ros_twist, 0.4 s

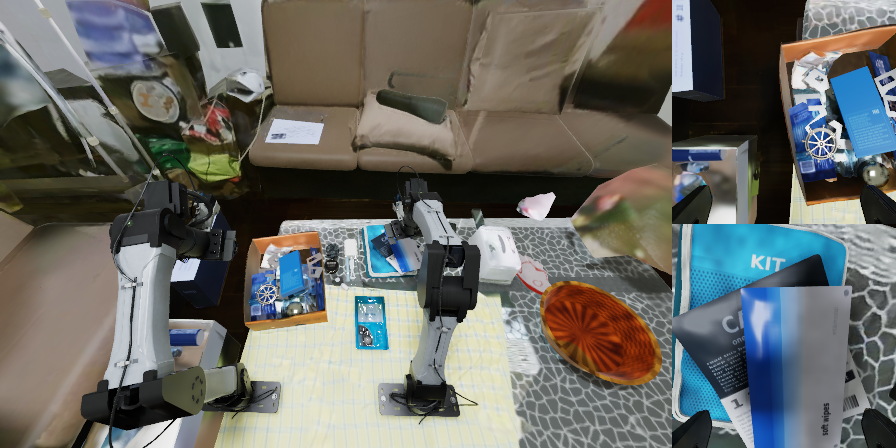R 454 -243 117, 28 1 -96, 23 -97 6, 92. L 274 274 308, 46 1 -89, -1 -100 -1, 92. Camera -89 -45 838, 64 4 -77, 2 -100 -3

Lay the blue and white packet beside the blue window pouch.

right_twist: {linear: {x: 0.011, y: -0.007, z: -0.035}, angular: {x: 0.00, y: 0.09, z: 0.01}}
right_gripper: {position: 0.092}
left_twist: {linear: {x: 0.000, y: 0.000, z: 0.000}, angular: {x: 0.00, y: 0.00, z: 0.00}}
left_gripper: {position: 0.092}
